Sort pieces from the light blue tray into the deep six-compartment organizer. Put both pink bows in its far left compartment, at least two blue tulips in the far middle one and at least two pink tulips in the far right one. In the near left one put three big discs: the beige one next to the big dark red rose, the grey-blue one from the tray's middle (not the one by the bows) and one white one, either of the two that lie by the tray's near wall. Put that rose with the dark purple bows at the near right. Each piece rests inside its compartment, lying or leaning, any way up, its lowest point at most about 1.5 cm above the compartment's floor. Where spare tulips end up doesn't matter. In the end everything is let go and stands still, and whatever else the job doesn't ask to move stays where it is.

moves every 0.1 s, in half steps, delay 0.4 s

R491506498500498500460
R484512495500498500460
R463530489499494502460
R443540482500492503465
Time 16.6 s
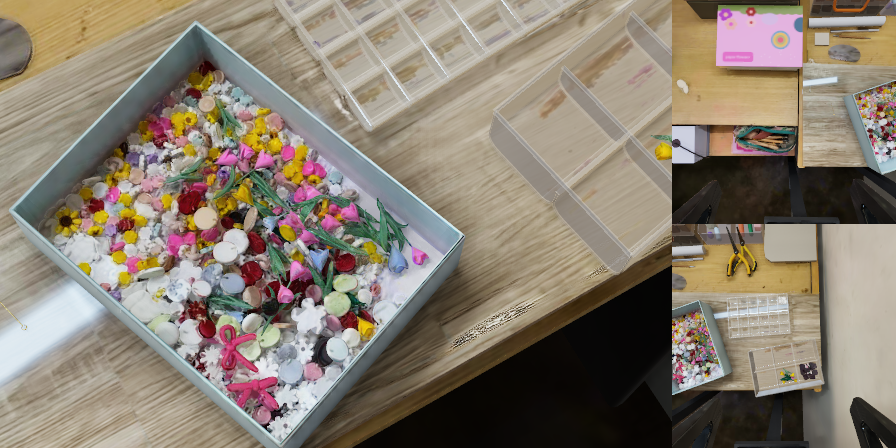C572 R550631343475588541587502549095 L431634274476589539585500552095

R453530486502494504474
R450526490506496505491
R446528494508498506500
R434540487505494506500
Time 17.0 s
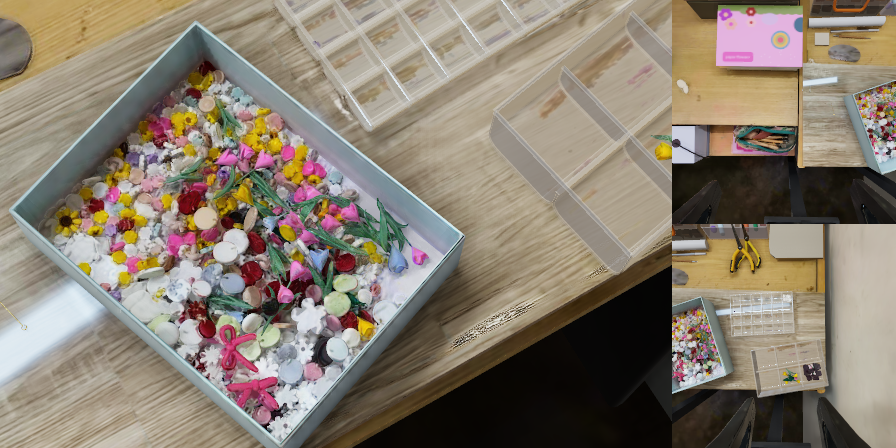C572 R547635342473588538585503553038 L431634274476589539585500552095

R452526494505498506500
R451524498505500506500
R445526496507500508500
R433540486505494506500
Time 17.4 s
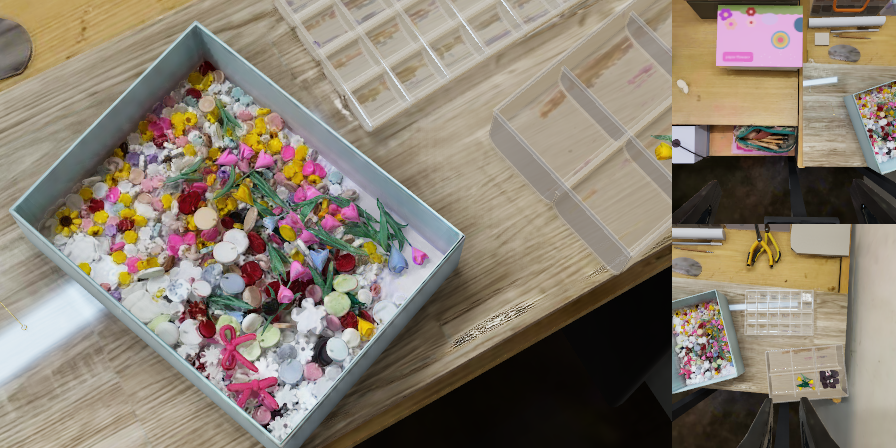C572 R538642338470588536581504558021 L431634274476589539585500552095

R452528494505498506500
R451524498507500508500
R444526498507498508500
R430542489505494506500
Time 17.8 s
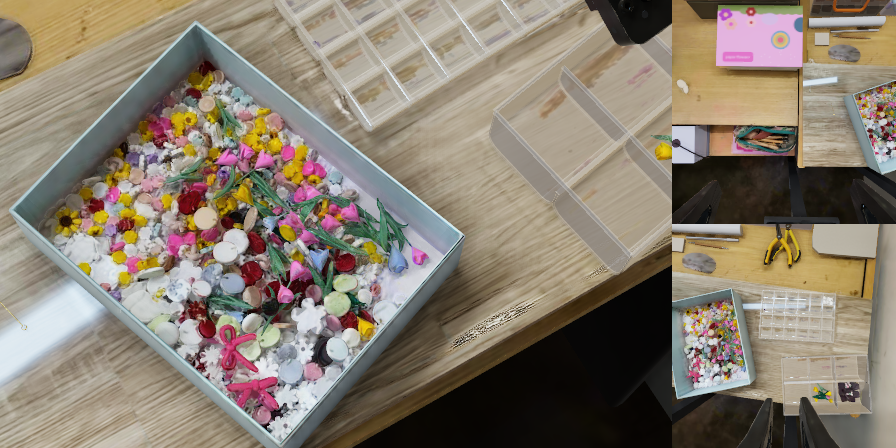C572 R529648336467588534578506562021 L431634274476589539585500552095

R446532494504496505500
R446536499504498505500
R441536498504498505500
R429546491504494505500
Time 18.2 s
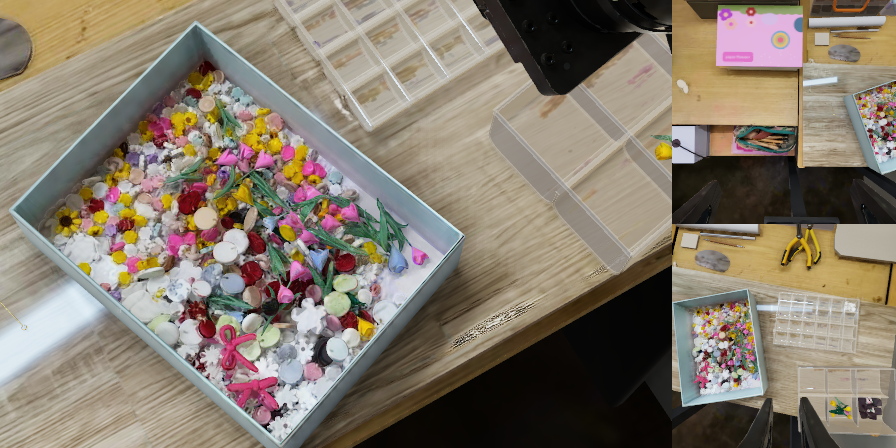C572 R520654333463587533575507566021 L431634274476589539585500552095

R445536496
R445536496504498505500
R440536497505498506500
R426546489504494505500
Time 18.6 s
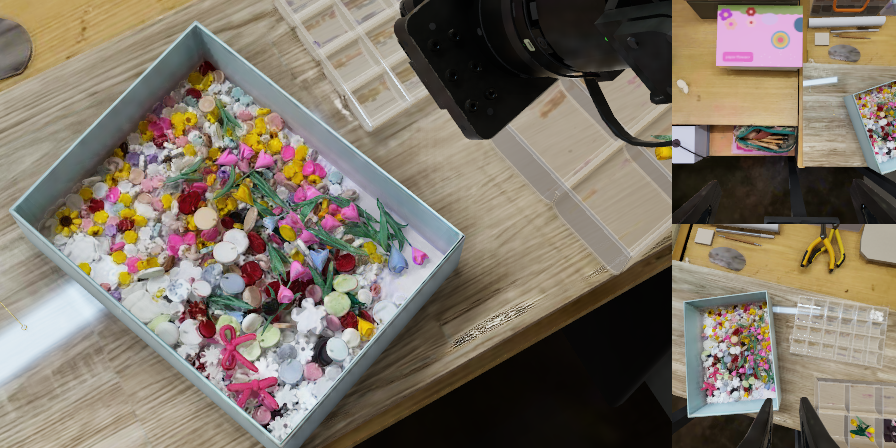C572 R511660330460586531571508570021 L431634274476589539585500552095

R445538493
R444536495504496505500
R441536495504496508500
R428548488502492507500
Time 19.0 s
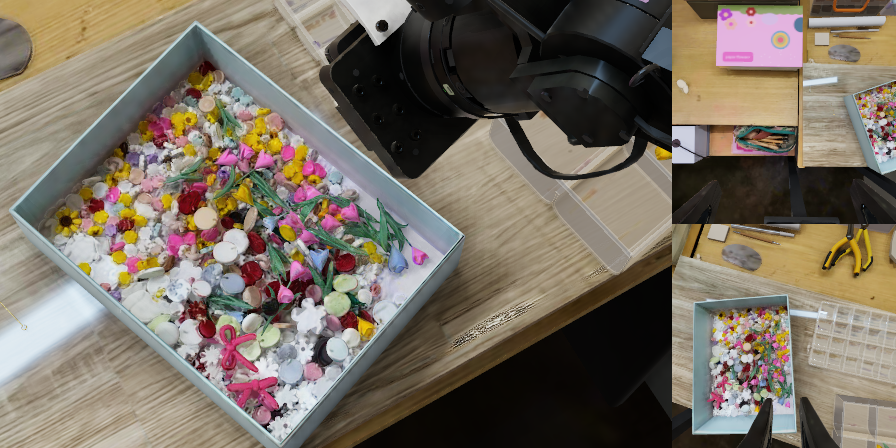C572 R502667328458586529568509573021 L431634274476589539585500552095

R444540490502496504500
R450546492502496504500
R449548494502496507500
R448560493502494507500
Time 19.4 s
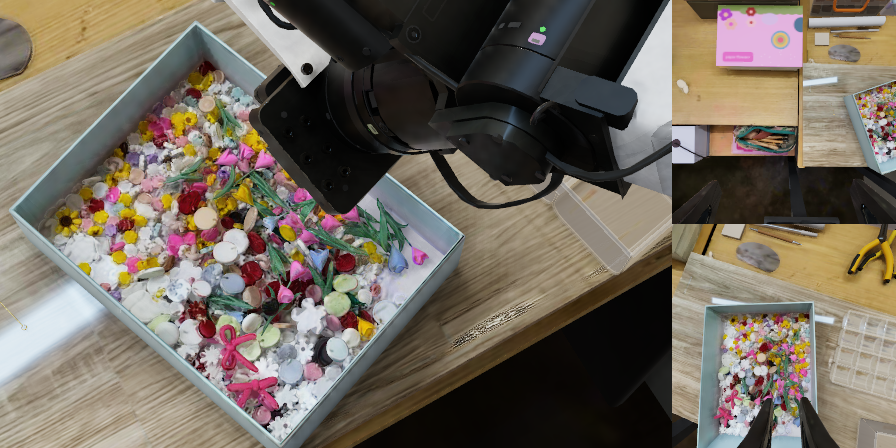C572 R494673326455585527564509576021 L431634274476589539585500552095

R458554493502496504500
R468544496
R476534499502500507500
R483536499504502505500
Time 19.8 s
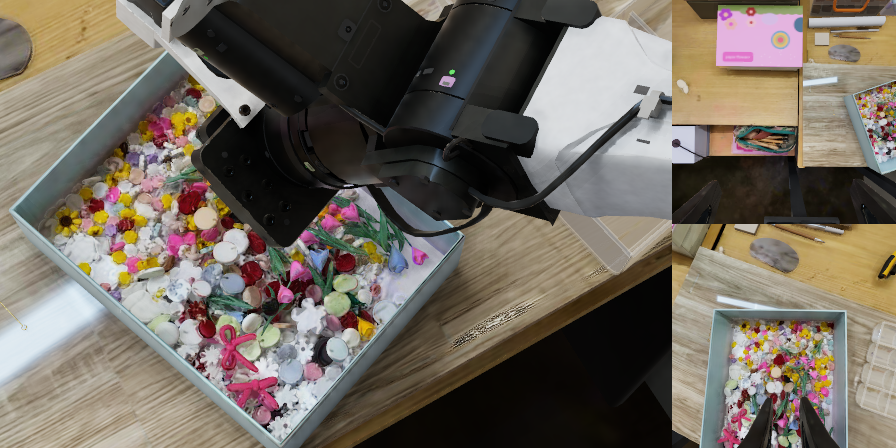C572 R486681324453585525561510579021 L431634274476589539585500552095

R488538499
R488532499
R489526502
R492518501
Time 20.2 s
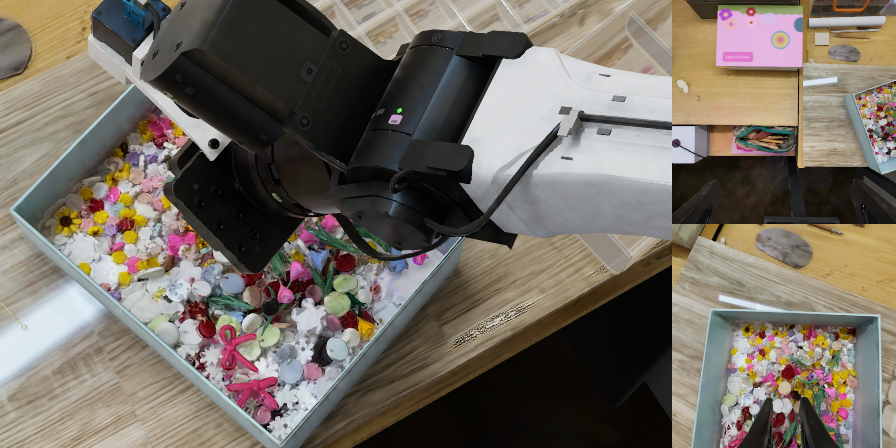C572 R482688323451584524559511580021 L431634274476589539585500552095

R494520501
R497524500
R498528499
R501528498
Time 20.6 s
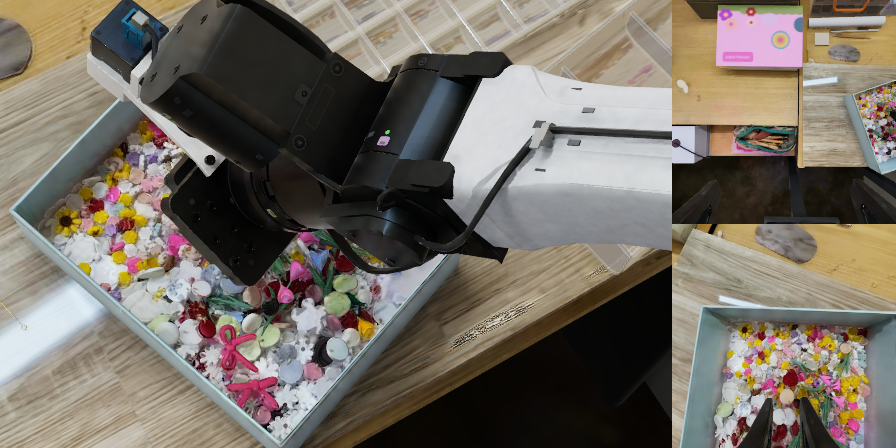C572 R481693323451583525559511580021 L431634274476589539585500552095

R501520498
R498514499
R498510499
R500510500
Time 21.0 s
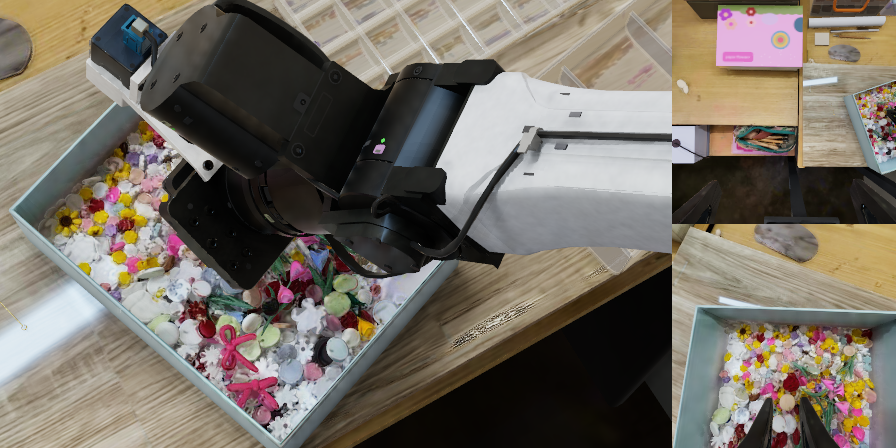C572 R480694323450583525559511580021 L431634274476589539585500552095

R501512498
R501512498
R501512498
R501512498
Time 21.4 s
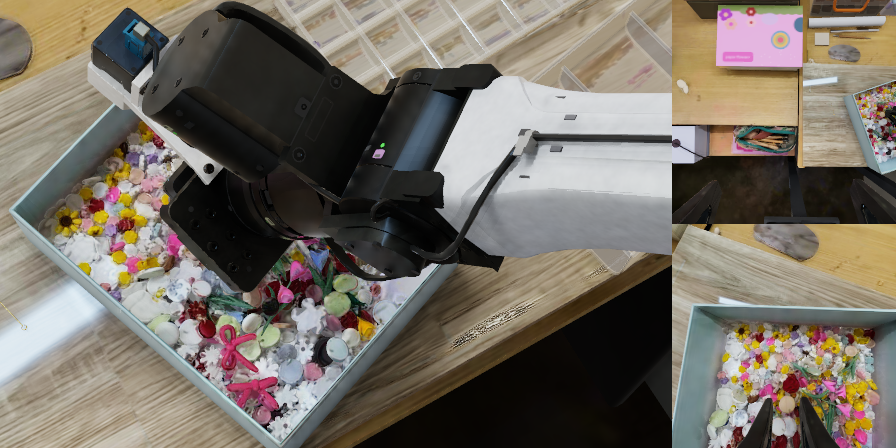C572 R480695323450583525559511580021 L431634274476589539585500552095

R501512498
R501510498
R503508500
hold
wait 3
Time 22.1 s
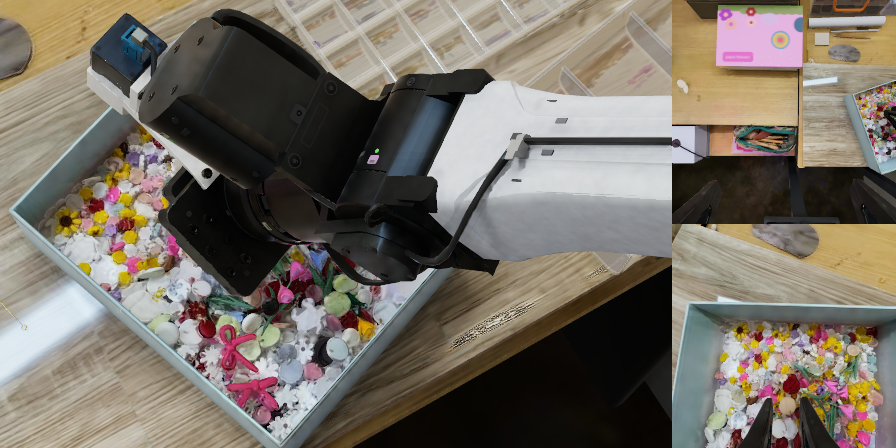C572 R480697322451583525559511580021 L431634274476589539585500552095

R501506498498500499500
R501510498497500498500
R501516498496500495500
R501518498496500495500
R500512497
R498508499498500496500
R497508498498500496500
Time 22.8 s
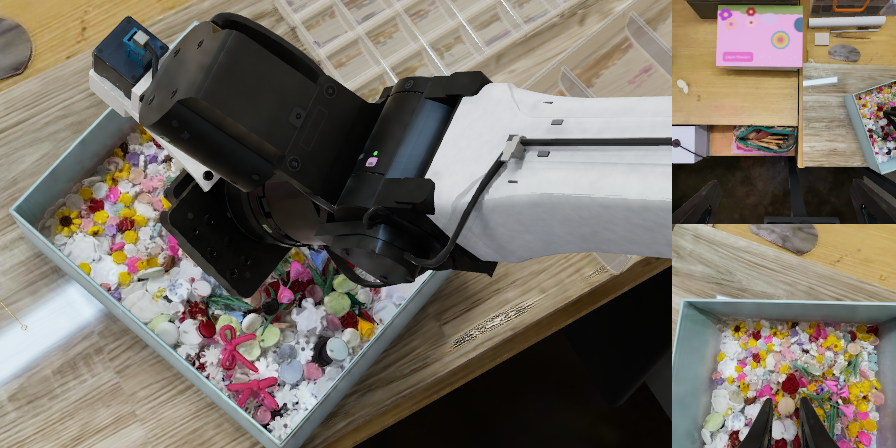C572 R480698322451584525560510580021 L431634274476589539585500552095

R497506498
hold
R494492501
R496492502
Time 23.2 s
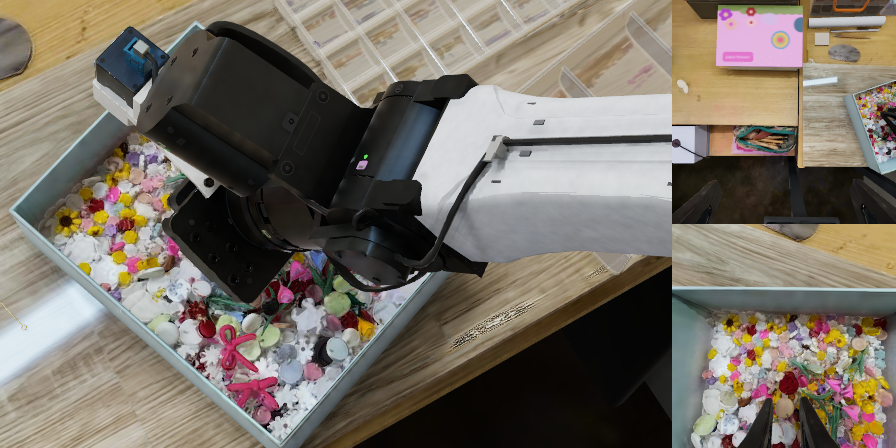C572 R481701322454585524560510579021 L431634274476589539585500552095

R496492502
R496492502
R494492501
R494492501
R496492502
R496492502
R496492502
R496492502
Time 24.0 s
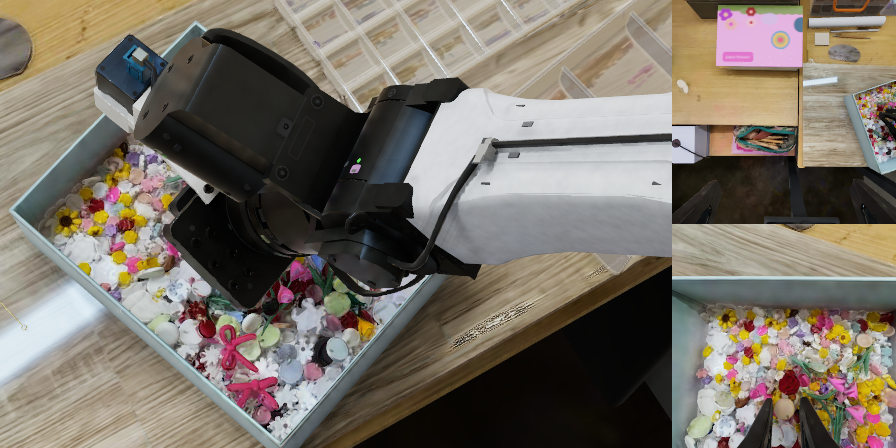C572 R481702322455586524560510579021 L431634274476589539585500552095

R496494502
R496494502
R496494502
R497494500
R497496500
R497496500
R497496500
R497496500
R497496500
R497496500
R497496500
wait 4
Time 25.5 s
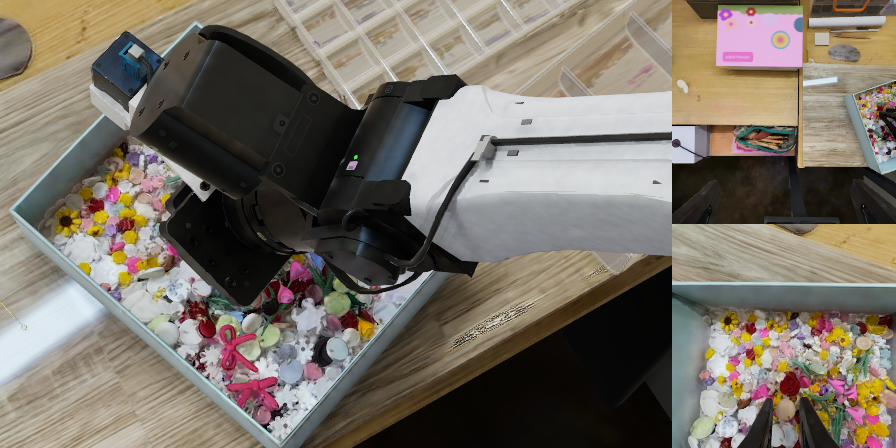C572 R481701322455586524560510579021 L431634274476589539585500552095

R500504500
R500508500498500499500
R501510498
R501512498498500496500
R501510498
R501506498
R503504500
R503504500
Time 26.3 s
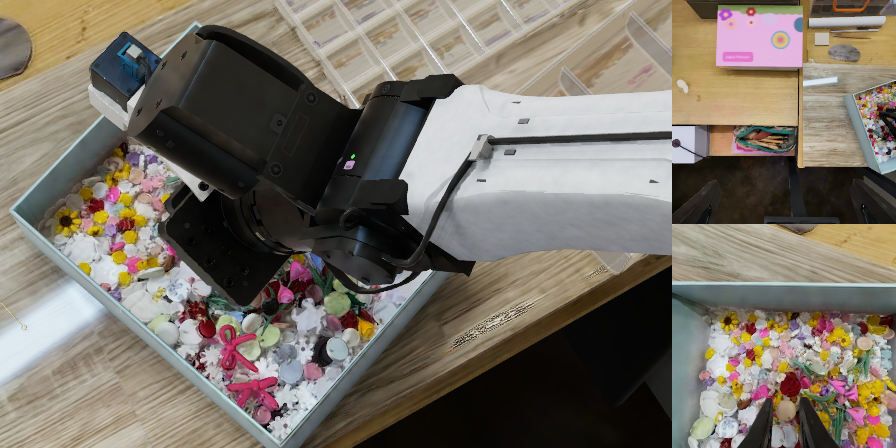C572 R481702322455586524560509579021 L431634274476589539585500552095

R502504501
hold
hold
hold
